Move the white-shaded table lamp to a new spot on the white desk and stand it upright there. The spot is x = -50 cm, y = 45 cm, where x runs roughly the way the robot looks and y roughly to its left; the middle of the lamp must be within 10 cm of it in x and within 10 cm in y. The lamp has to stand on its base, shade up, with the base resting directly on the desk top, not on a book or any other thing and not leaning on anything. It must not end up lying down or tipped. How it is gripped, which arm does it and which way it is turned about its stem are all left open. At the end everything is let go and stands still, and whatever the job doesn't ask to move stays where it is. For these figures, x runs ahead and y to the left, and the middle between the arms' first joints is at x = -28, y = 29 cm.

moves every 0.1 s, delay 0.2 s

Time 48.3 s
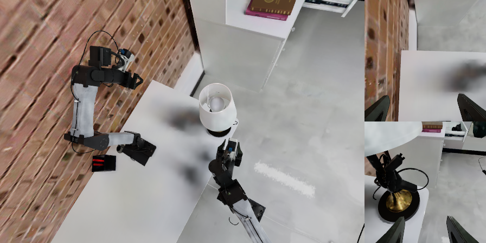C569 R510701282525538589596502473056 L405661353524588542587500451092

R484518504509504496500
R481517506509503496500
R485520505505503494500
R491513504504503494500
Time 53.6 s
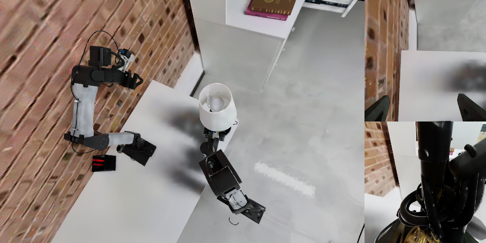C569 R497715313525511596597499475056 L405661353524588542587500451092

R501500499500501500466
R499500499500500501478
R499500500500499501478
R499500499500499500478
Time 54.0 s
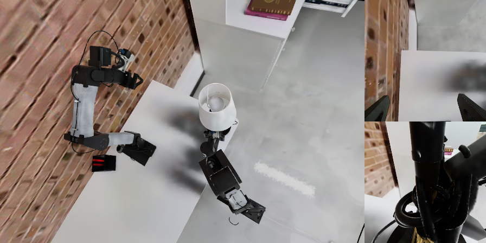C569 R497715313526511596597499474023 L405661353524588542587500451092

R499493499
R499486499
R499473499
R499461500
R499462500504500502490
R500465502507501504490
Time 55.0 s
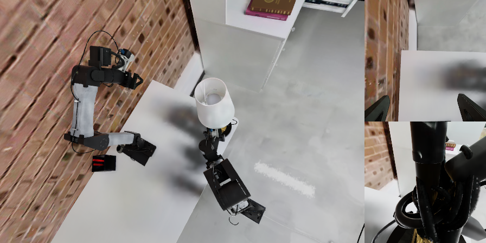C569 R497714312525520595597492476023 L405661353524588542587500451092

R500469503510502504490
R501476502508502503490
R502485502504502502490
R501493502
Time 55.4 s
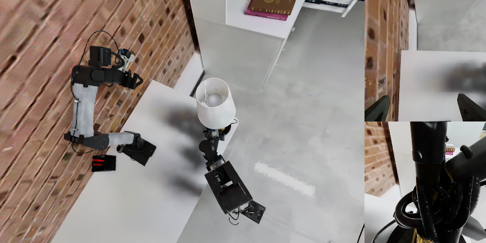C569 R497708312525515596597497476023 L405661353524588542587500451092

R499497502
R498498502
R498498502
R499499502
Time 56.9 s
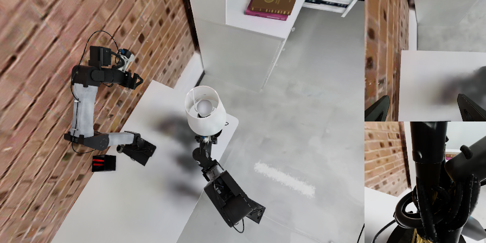C569 R484702306512510599599500488023 L405661353524588542587500451092

R483510473497493498490
R484511474497493498490
R482512472497493498490
R477512467497490498490
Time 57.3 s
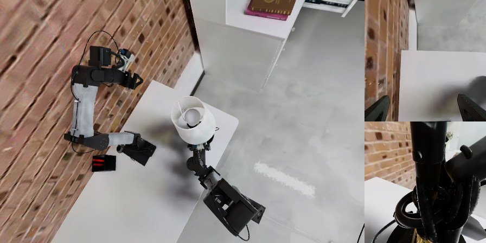C569 R473701298500510600600500500023 L405661353524588542587500451092

R484512474497493498490
R485512475498493498490
R483513474498493498490
R477513469497491498490
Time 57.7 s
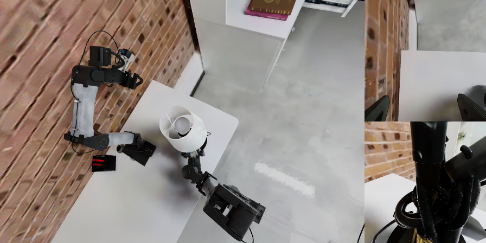C569 R463700290489510599599500511023 L405661353524588542587500451092

R484514476497493497490
R484513477498493497490
R481510476498493498490
R475510471498491498490
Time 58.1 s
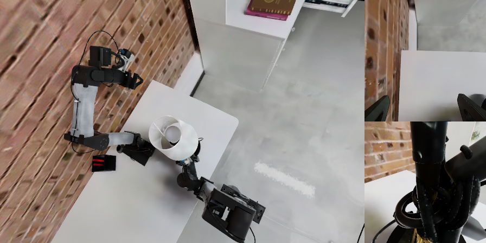C569 R454701282479510597598499521023 L405661353524588542587500451092

R480510478498493498490
R478508480499493499490
R475508479499493499490
R469510474499490498490
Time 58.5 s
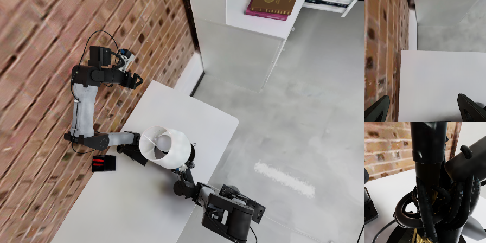C569 R446701274469511594595499532023 L405661353524588542587500451092

R476512480498492497490
R476514481498492497490
R473514479499491497490
R466515473499489497490
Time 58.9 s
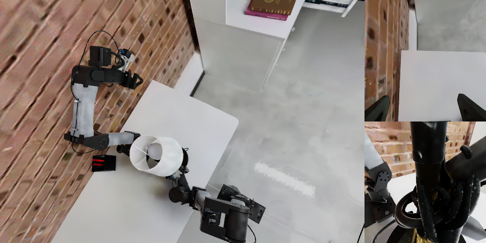C569 R438700267460510591591500541023 L405661353524588542587500451092

R473514478499491497490
R473513479499491497490
R471513477499490497490
R465514472499488496490
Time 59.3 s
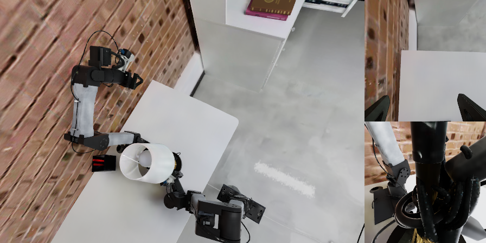C569 R428700259451510586587500550023 L405661353524588542587500451092

R473515477499490495490
R473517477499490495490
R471517476500489495490
R465518471500487496490
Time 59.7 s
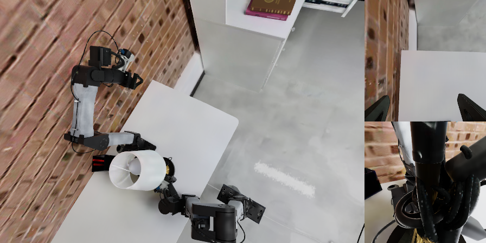C569 R419700252442510581582501558023 L405661353524588542587500451092

R472517476500489495490
R471517475500489495490
R469516474500489496490
R464517470500487496490
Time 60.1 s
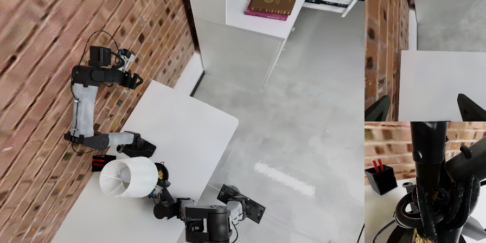C569 R410701245434510575575501566023 L405661353524588542587500451092

R472519475501488495490
R472520475501488495490
R470521474501488495490
R466521470501487496490
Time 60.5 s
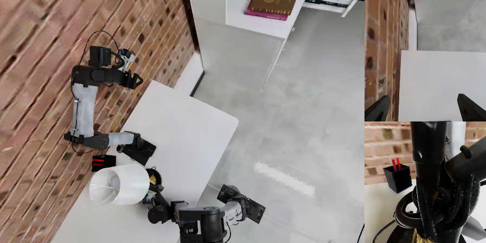C569 R400702237427510567568502574023 L405661353524588542587500451092

R472519473501488496490
R476523476501489495490
R480524481501491495490
R482525483501492496490
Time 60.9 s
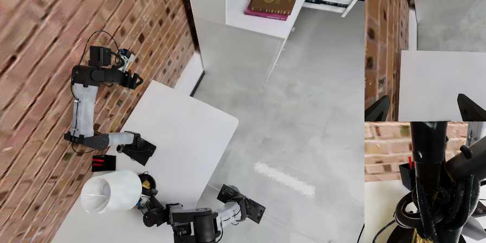C569 R391704230421510560561502580023 L405661353524588542587500451092

R484525483501492496490
R487522485501493496490
R490519488501494497490
R493518491501496498490
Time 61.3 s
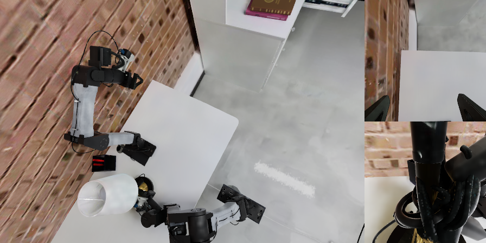C569 R387708227418512556556500583023 L405661353524588542587500451092

R495519493501497498490
R496521493501497498490
R496522493501497498490
R496520493501497498490
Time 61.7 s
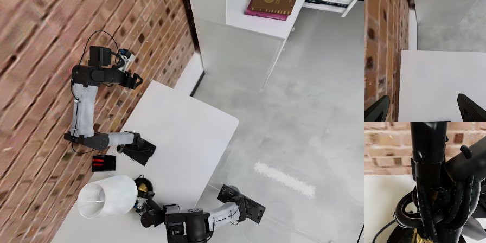C569 R385711225417512554554500584023 L405661353524588542587500451092

R497517494501497497490
R498514494501497497490
R498511494501497498490
R498511494501497498490
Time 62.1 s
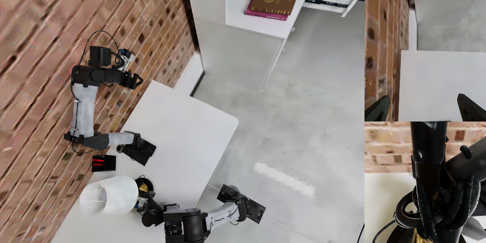C569 R385713225416512554554500584023 L405661353524588542587500451092

R498511494501497498490
R498511495501497498490
R499508496
R499505498
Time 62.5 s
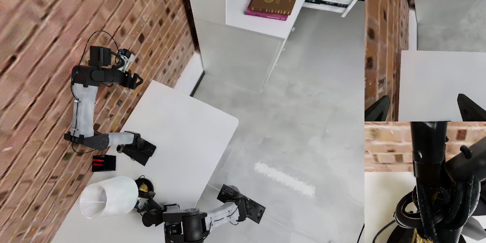C569 R384714224416512553553499585023 L405661353524588542587500451092

R500505499
R501505499
R501505500
R501505500
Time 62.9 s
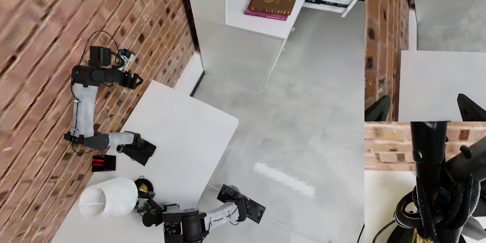C569 R384714224415511552552498586023 L405661353524588542587500451092

R501505500
R501505500
R501505500
R501505500
R501505500
R501504500499501499534
R501504500499501499534
R502506500499500498524
R505511501500500496500
R505511502501500496500
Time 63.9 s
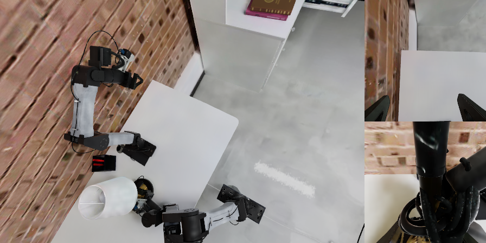C569 R383713223415509551552501586056 L405661353524588542587500451092

R505511502501500496500
R516510495501500495500
R526510489501500495500
R534502482500501497500
R534488481499502501500
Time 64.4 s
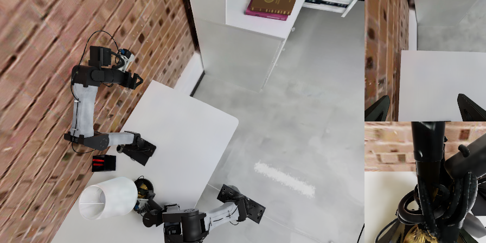C569 R385716222415513551551499586056 L405661353524588542587500451092

R531477485498503504500
R521477493498504505500
R519481496498504504500
R518485497498504502500
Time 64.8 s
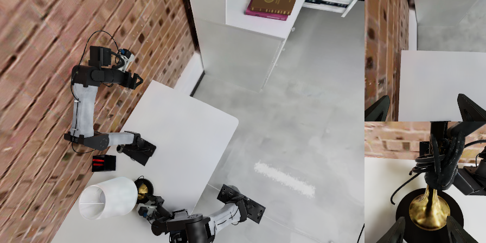C569 R395719215414517549549496587056 L405661353524588542587500451092

R519486495498503502500
R516485496498503503500
R514486498498503503500
R512487499499503502500
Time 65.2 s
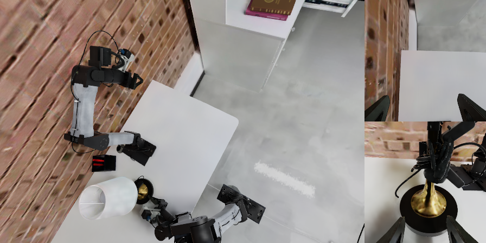C569 R401717212415519549549496587056 L405661353524588542587500451092

R511487499499503502500
R510487499499503502500
R510488499499503503500
R509488500499503503500
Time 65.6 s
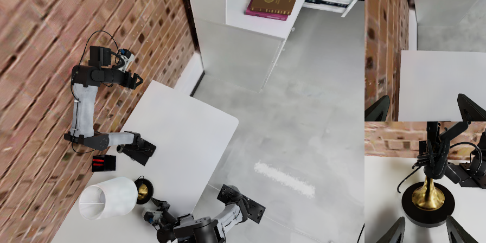C569 R404717210415520549550496587056 L405661353524588542587500451092

R507488502499503503500
R505488503499503503500
R504488503499502503500
R504489503499502503500
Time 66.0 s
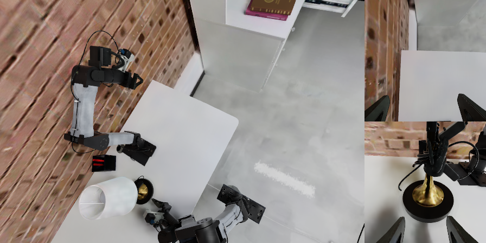C569 R405717209416520550550497586056 L405661353524588542587500451092

R503489503500502502500
R503489503500502502500
R502491502
R502495501
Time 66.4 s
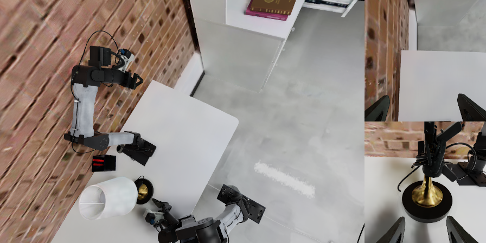C569 R406715210416520550551498586056 L405661353524588542587500451092

hold
hold
hold
hold
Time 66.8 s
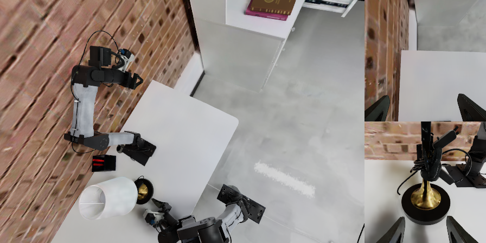C569 R406714210416519551552498585056 L405661353524588542587500451092

hold
hold
hold
hold
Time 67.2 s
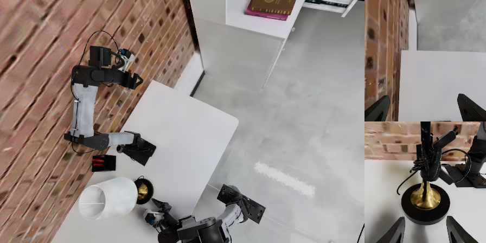C569 R406714210416519551552498585056 L405661353524588542587500451092

hold
hold
hold
hold
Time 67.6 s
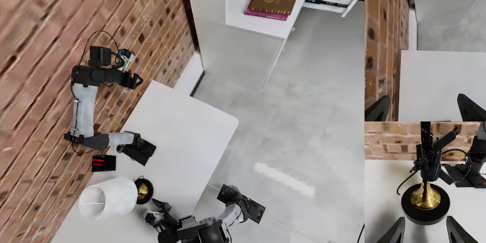C569 R406714210416519551552498585056 L405661353524588542587500451092

hold
hold
hold
hold
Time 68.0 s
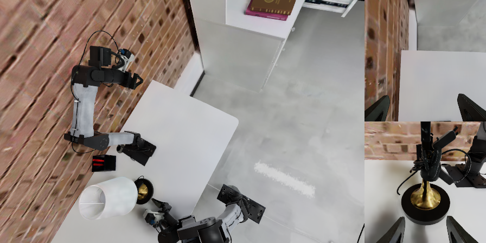C569 R406714210416519551552498585056 L405661353524588542587500451092

done
